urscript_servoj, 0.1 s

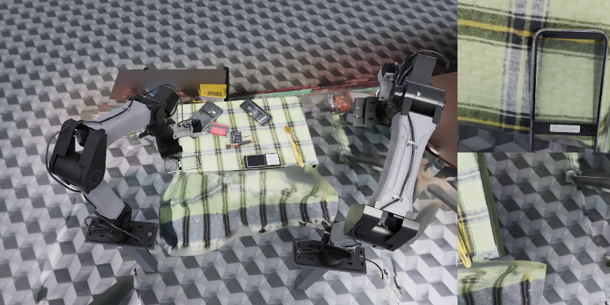R joints -14 76 100 -83 -6 -13, 277 -358 323, 51 -1 -86, 0 -100 2, 92. L joints -19 89 59 -50 10 48, 274 189 77, 10 -22 -97, -92 -38 -1, 67. Camera -285 -48 1015, 51 6 -86, 11 -99 0
servoj([-0.2468, 1.3219, 1.7422, -1.4517, -0.1026, -0.2234]) # right
rq_move(0) # right
servoj([-0.3367, 1.5484, 1.0327, -0.8673, 0.1819, 0.8299]) # left
rq_move(70) # left

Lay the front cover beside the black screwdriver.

servoj([-0.3576, 1.5751, 1.0090, -0.8438, 0.1962, 0.8398]) # left
rq_move(72) # left
